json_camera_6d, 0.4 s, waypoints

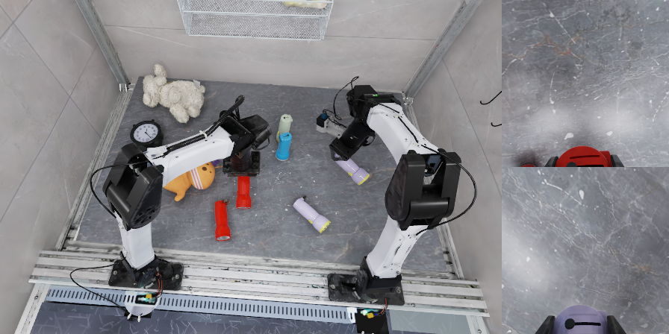R 272 -40 876, -13 42 90, 70 -60 38, 36. L -21 17 857, 5 36 93, 100 1 -6, 37. Camera 840, 1 -50 -87
{"right": {"position": [0.272, -0.040, 0.876], "rotation": [-0.704, -0.676, 0.217, 0.699, -0.604, 0.383], "gripper": 0.036}, "left": {"position": [-0.021, 0.017, 0.857], "rotation": [0.034, -0.934, 0.355, 0.998, 0.014, -0.057], "gripper": 0.037}}

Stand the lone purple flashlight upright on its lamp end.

{"right": {"position": [0.267, -0.082, 0.869], "rotation": [-0.530, -0.843, -0.090, 0.815, -0.536, 0.222], "gripper": 0.000}, "left": {"position": [-0.018, -0.045, 0.842], "rotation": [0.011, -0.998, -0.064, 0.999, 0.014, -0.052], "gripper": 0.000}}
